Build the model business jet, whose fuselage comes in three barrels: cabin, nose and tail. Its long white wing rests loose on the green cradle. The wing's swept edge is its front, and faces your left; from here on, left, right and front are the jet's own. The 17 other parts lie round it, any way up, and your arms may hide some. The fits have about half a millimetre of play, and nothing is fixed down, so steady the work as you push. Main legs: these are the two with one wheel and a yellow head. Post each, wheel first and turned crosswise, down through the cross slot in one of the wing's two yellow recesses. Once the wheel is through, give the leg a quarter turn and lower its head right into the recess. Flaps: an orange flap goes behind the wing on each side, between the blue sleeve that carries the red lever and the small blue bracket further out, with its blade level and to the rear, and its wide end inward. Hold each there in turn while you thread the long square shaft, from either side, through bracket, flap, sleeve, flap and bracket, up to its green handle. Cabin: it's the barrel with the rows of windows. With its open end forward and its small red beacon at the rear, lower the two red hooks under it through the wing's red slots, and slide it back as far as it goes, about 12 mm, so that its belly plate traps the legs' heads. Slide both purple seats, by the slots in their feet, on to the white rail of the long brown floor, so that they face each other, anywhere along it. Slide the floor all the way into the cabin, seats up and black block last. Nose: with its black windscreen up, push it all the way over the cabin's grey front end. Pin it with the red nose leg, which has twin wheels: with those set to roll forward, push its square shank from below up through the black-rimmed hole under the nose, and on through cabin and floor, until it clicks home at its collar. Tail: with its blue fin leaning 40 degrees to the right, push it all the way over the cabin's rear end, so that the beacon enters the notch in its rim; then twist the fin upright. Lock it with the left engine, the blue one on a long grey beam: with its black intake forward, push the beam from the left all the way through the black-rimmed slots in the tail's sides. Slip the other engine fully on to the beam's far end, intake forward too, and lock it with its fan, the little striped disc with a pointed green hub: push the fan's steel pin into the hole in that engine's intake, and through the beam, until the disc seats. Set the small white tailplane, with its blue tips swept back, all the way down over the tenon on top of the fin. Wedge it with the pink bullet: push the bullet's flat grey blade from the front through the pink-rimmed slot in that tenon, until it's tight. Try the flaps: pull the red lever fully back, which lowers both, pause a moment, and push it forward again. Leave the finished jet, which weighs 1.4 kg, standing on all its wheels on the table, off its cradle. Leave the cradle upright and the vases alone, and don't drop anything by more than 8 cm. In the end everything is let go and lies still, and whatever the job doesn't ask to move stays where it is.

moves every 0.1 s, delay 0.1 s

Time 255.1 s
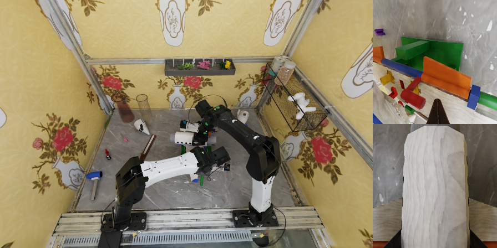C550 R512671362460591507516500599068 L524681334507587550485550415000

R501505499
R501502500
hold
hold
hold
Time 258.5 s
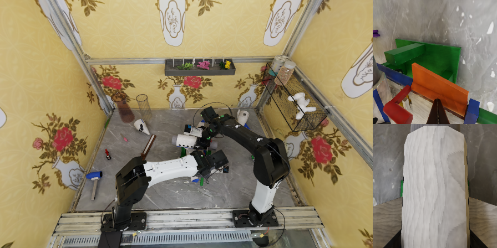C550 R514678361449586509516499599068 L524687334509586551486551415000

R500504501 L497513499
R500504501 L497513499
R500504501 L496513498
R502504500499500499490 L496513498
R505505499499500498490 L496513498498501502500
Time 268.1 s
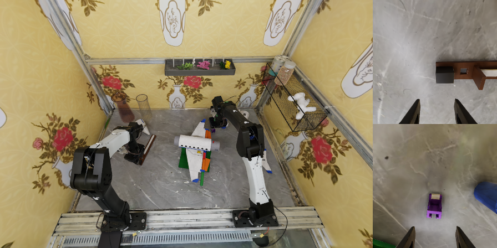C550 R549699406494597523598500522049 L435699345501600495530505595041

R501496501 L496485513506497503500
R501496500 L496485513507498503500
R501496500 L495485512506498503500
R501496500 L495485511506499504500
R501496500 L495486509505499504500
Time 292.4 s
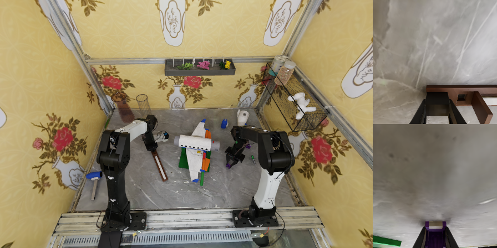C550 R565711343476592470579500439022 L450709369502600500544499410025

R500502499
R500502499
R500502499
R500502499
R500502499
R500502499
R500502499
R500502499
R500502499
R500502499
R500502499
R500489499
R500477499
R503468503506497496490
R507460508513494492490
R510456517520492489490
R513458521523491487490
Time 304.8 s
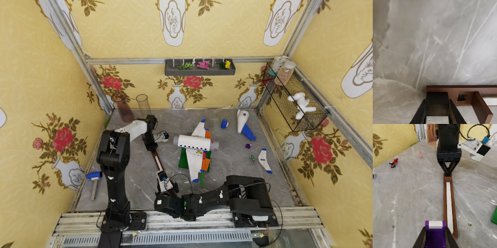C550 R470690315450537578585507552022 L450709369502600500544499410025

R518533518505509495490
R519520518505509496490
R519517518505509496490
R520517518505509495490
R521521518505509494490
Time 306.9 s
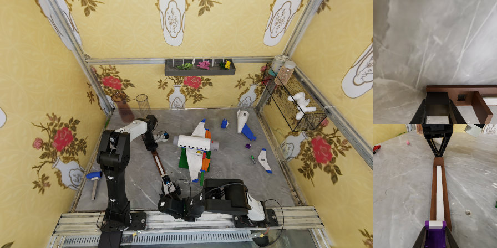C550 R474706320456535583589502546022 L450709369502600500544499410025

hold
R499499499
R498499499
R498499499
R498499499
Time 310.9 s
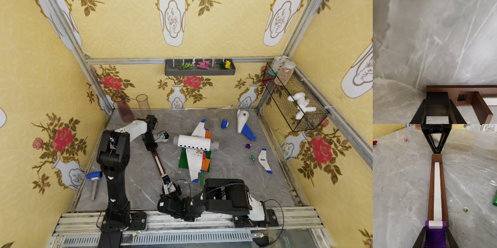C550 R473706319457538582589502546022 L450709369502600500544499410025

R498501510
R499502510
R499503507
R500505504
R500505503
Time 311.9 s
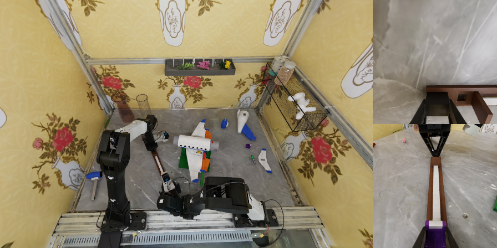C550 R473706322458538582589502545022 L450709369502600500544499410025

R500504500
R500504500
R501504500
R501504500
R501504500
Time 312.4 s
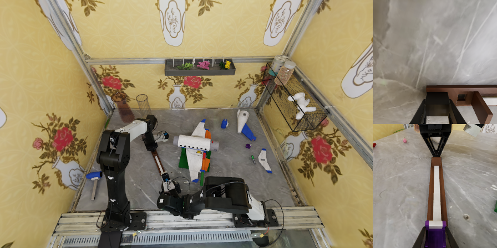C550 R473706322457537582589502545022 L450709369502600500544499410025

R501503500
R501503500
R502503500
R502503500
R502503500
R502502500500500498490
R502501500
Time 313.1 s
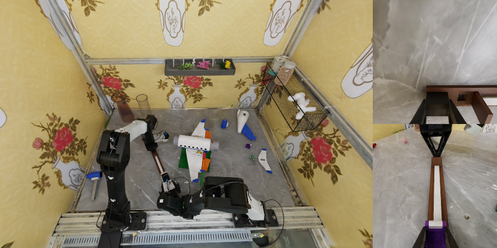C550 R472706322457537582589503545022 L450709369502600500544499410025

R503501497
R503501494
R504501493
R506501492
R507501489
R507501490
R506501491
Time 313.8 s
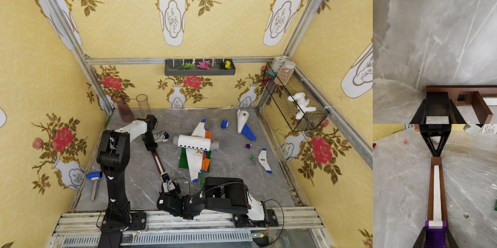C550 R473706321458537583589502545022 L450709369502600500544499410025

R506501493
R506499495
R505498495
R504497495
R503496496
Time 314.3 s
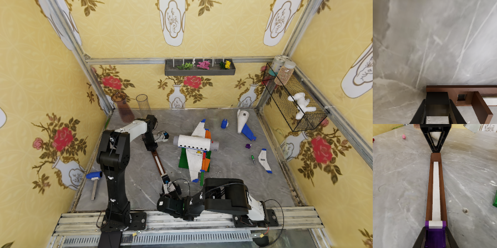C550 R474708319458539582589499545022 L450709369502600500544499410025

R501493498
R500492500
R499491501
R499492501
R499495501
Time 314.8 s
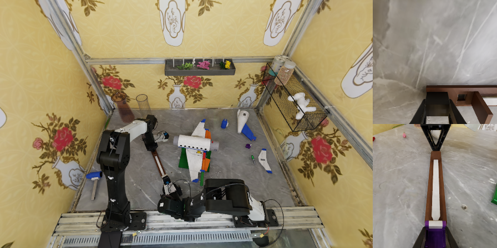C550 R474707319458538582589500545022 L450709369502600500544499410025

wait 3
R500501502
R501502504499501500490
R501502504
R500502504
R500502502
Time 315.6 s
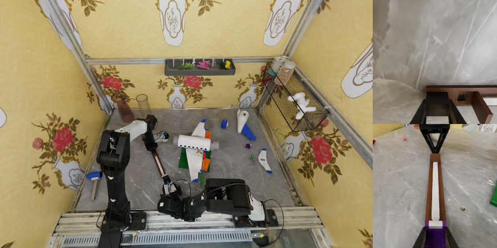C550 R475706319458538582589501545022 L450709369502600500544499410025

R500502502
R500501502
R500501503
R499501502
R499501502
R499501502
R499500501
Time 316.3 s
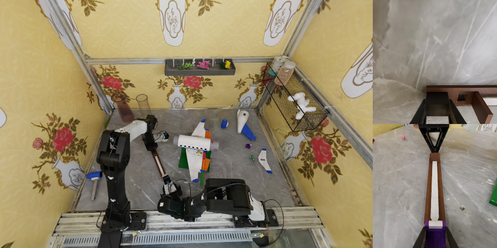C550 R475707319459539583590501544022 L450709369502600500544499410025

R498500501
R498500500
R498500500
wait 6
R499501502500499499508
R498502504
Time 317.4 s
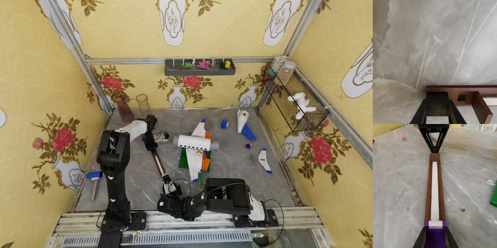C550 R474706319458539582589501545022 L450709369502600500544499410025

R497502506
R496502507
R497502504
R498504502
R499505500
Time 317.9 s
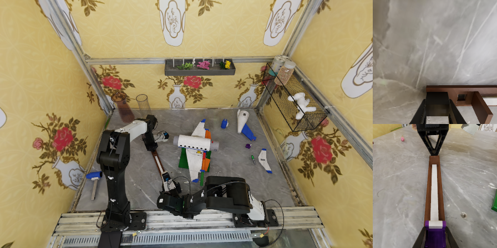C550 R474706322458539582590502544022 L450709369502600500544499410025

R499505499
R499504499
R499504499
R499505499
R500504499
R501503499
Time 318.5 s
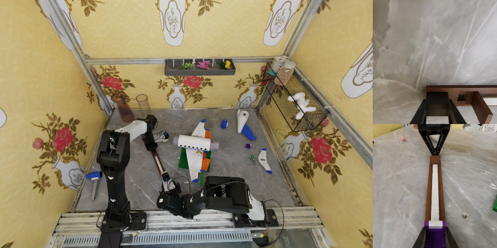C550 R473706322458539582589502545022 L449709369502600500544499410025

R501503499
R501503499
R501503500
R502503500
R502503500
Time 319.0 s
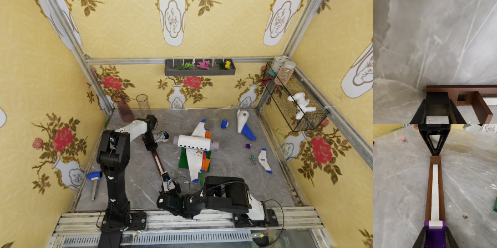C550 R473706322458538582589502545022 L449709369502600500544499410025

R502503500
R502502500
R502502500
R501502499
R501501499499500499490
hold
R502500497
R503501494
R503501494
R505501492
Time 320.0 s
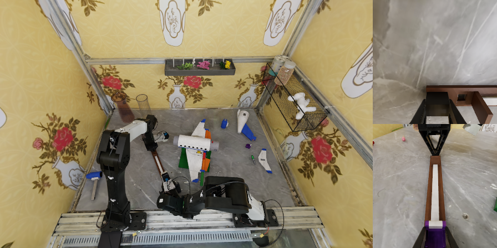C550 R473706322458538582589502545022 L449709369502600500544499410025

R506501490
R505501490
R505500492
R503496496
R502494498
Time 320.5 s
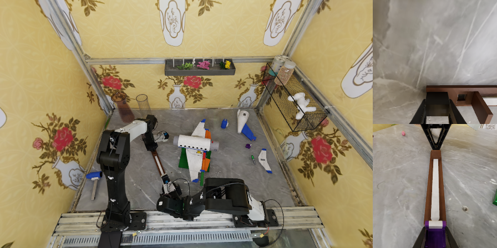C550 R474708320459541582589498545022 L449709369502600500544499410025

R501493498501500503490
R501493498501500504490
R500492499501500504490
R498490499501500504490
R497490500501501504490
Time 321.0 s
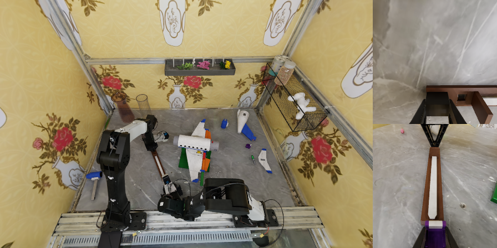C550 R475709319459541582589498546022 L449709369502600500544499410025

R498490500501501503490
R498491501501501503490
R499492501
R500496501
hold
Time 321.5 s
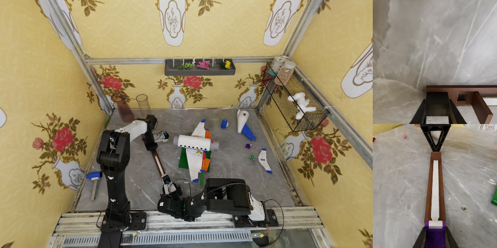C550 R474706319458539582589501545022 L449709369502600500544499410025

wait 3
R498503500
R497504500
R497504500
R497504500
R497504500
R497504500
R497504500
R497504500
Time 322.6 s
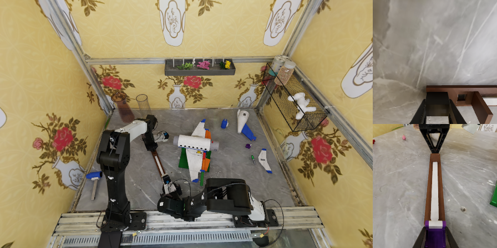C550 R474706319458538582589501545022 L449709369502600500544499410025

R499505499
R500506499
R501504500
hold
hold
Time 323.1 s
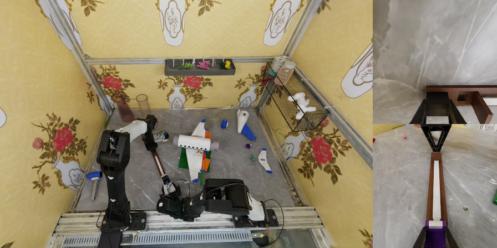C550 R474707319458539582589501545022 L449709369502600500544499410025

hold
R499500503500501500508
R499500506
R499500507
R499500509
R498500510
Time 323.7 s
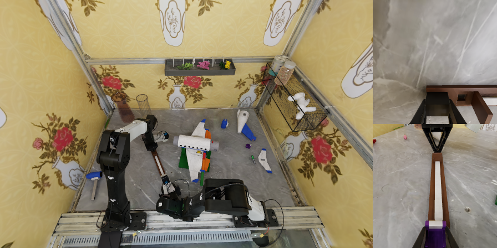C550 R473707319458538582589501545022 L449709369502600500544499410025

R498500509
R499501506
R500501504
R500501504
R499501504
R499501504
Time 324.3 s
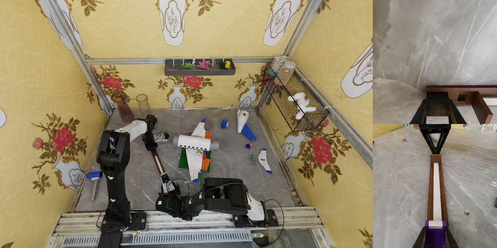C550 R473707320459538583590501544022 L449709369502600500544499410025

R500501504
R500501503
R500501503
R500500502 L501501498
L501501498
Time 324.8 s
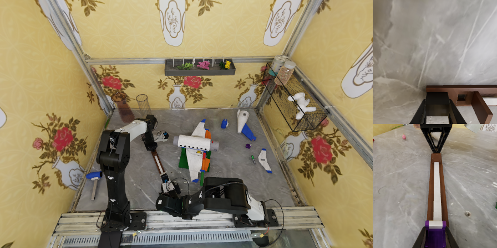C550 R472707321458539582589500545022 L449709369502600501544500410025

L502501498
L502501498
R500501502 L502501498
R500502502 L502501498
R501502502 L502501498
R500501500 L502501498
R499502496 L502501498
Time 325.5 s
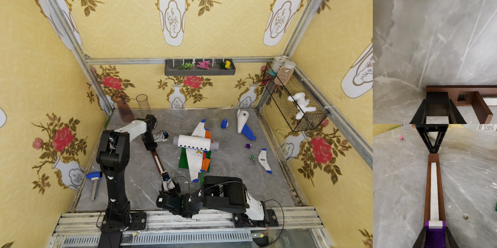C550 R473708323459539583590502544022 L449709369502600501545500411025

R500503495 L502501498
R500503495 L502501498
R500503495 L502501498
R500503495 L502501498
R501503495 L502501498
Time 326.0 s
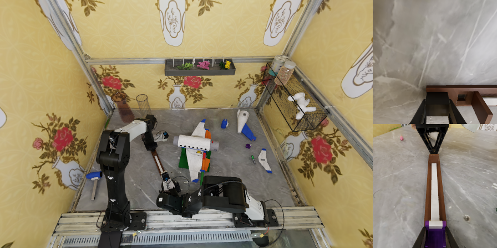C550 R473708323459538583590502544022 L449709369502600501545500411025

R500503495 L502501498
R500502496 L502501498
R500502497 L502501498
R500502499 L502501498
R499501500 L502501498
R498501501 L502501498
R498501501 L502501498
R498501501 L502501498
L502501498
L502501498
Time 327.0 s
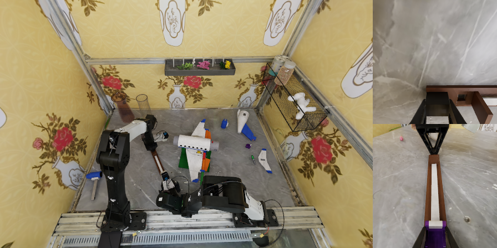C550 R472708324459538583590501544022 L449709369502600501545500411025

L502501498
L502501498
L502501498
L502501498
L502501498
L502501498
L502501498
L502501498
L502501498
R497500505 L502501498
R494500512 L502501498
R491499518 L502501498
R490499520 L502501498
R491499519 L502501498
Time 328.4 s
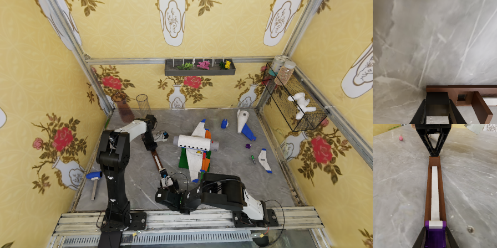C550 R470708328459539582590501544022 L449709369502600501545500410025

R491499517 L503501498
R493499515 L503501498
R494499512 L503501498
R495499511 L502501498
R495499510 L503501498
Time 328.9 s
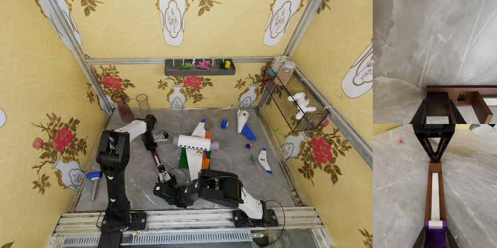C550 R467708333459540582589500545022 L449709369502600501544500410025

R496499509 L503501498
R497499508 L503501498
R497499509 L502501498
R497499507 L502501498
R498499505 L503501498
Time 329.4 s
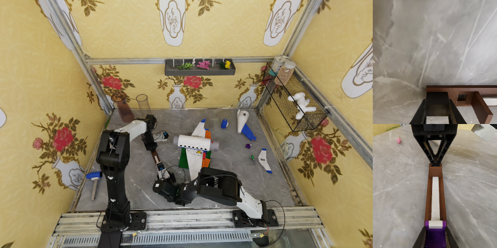C550 R466708336459540582589500545022 L449709369502600501544500410025

R499499503 L503501498
R500499502 L503501498
R500499502 L503501498
R500499502 L502501498
R500499502 L502501498
L502501498
L503501498
L503501498
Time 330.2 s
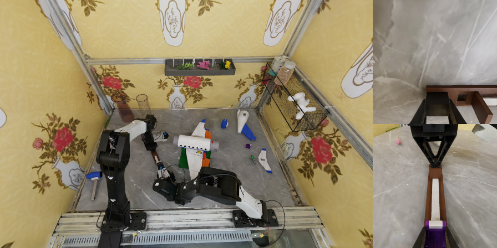C550 R465708336458539582589501545022 L449709369502600501544500410025

L503501498
L502501498
L503501498
R500500500501501500518 L502501499
R500500500501501500518 L500500500
R500499500501501500511
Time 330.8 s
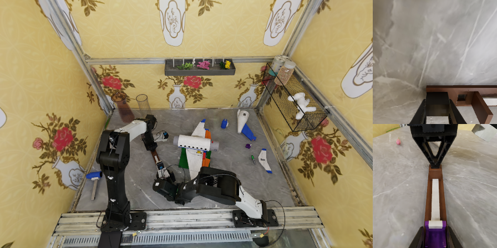C550 R465708336458539582589501545039 L449709369502600501544500410025

R500497500
R501495497
R502494493
R504494492
R505493489
R506492487
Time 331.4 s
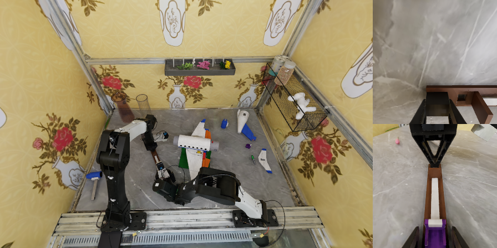C550 R465708336459539583590500544039 L449709369502600501544500410025

R508492487
R509489488
R509486488
R515475484
R520466480
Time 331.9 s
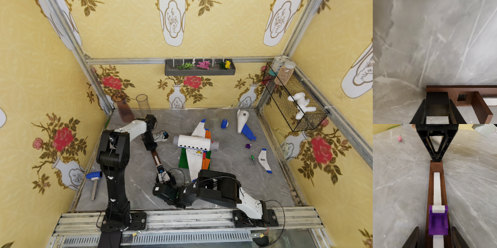C550 R467708332459539582589499545039 L449709369502600501544500410025

R524456486
R523451495
R525452504
R522467504
R524471505499501496500
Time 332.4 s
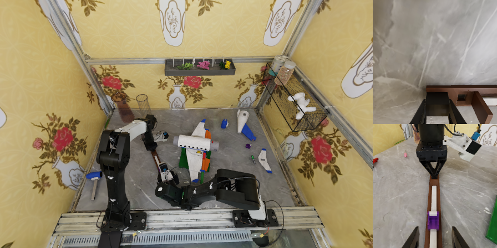C550 R472689329457536583589504545039 L449709369502600501544499410025

R526471505498501495500
R528465504498500495500
R522470503498499496500
R523471503499498496500
R525475503498498495500
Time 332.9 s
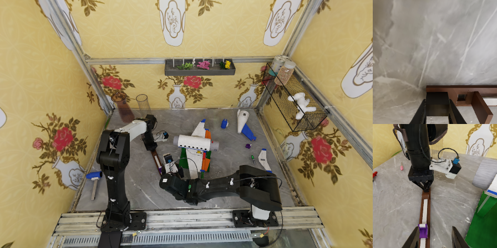C550 R478676332459536584590504543039 L449709369502600501544499410025

R529471504498498495500
R525475502498498496500
R528477503498498496500
R531481504498497495500
R536478506498498495500
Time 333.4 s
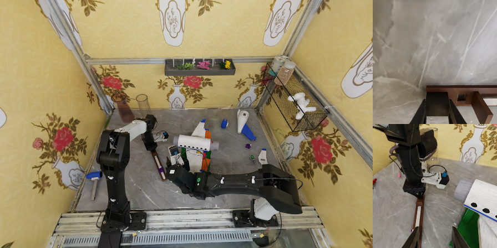C550 R486664335459536584590503543039 L449709369502600501544499410025

R530482503498498496500
R530484503498497496500
R533488504498496495500
R539485507498497495500
R532487503498497496500
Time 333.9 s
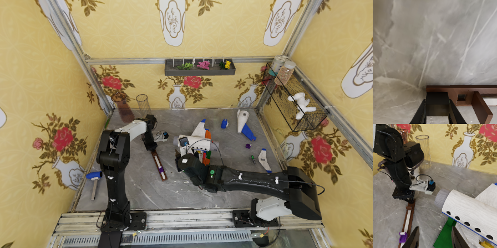C550 R498654340461536584591502541039 L449709369502600500544499410025

R531488502497496496509
R533493503496495495509
R540491507496495494505
R532493503497495495500
R530496501495493494500
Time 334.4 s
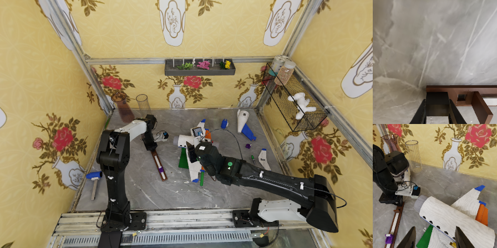C550 R512646346462537585592501540047 L449709369502600500544499410025

R531499501492491491500
R538496504490490490500
R529491501493491493500
R527489498492488493500
R528495497489486491500
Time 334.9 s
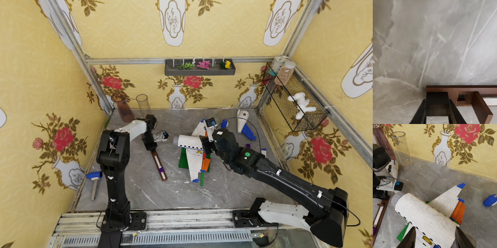C550 R524644351463547580590496544047 L449709369502600500544499410025

R533496500487487489500
R535498499486486488500
R533503497484483487500
R528510496483483488500
R529514495482483488500
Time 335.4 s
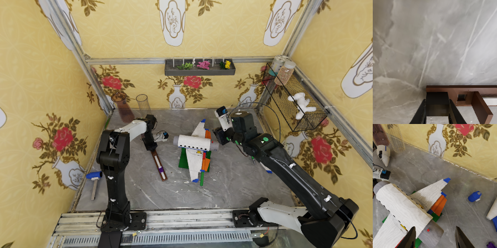C550 R542640359466562571586490550047 L449709369502600500544499410025

R528515493482482488500
R526512492484483489500
R528513493484484489500
R529514492483484490500
R528514493484485491500
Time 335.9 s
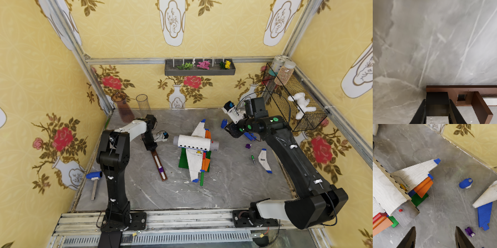C550 R557644364470578555578487561047 L449709369502600500544499410025

R529517493484485491500
R529519492484485491500
R528518493484486491500
R529521493484486492500
R528523493484487492500
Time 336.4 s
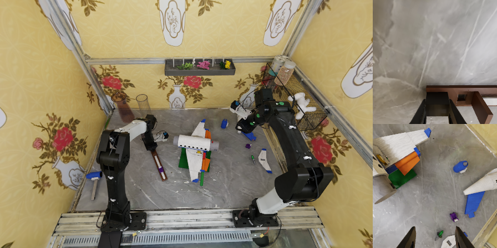C550 R571650369478590538568486572047 L449709369502600500544499410025

R530525493484487491500
R520517491487490494500
R519519491488491494500
R521521492488491493500
R527527495487492492500
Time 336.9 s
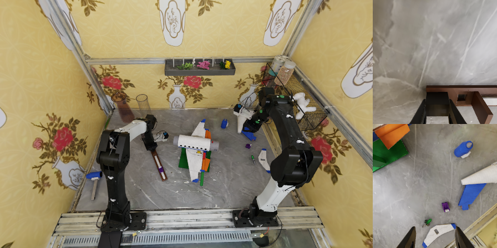C550 R582658372485595525559488580047 L449709369502600500544499410025

R522523494488493494500
R518527492488494495500
R516529492490494496500
R517534494490494495500
R513531493491495497500
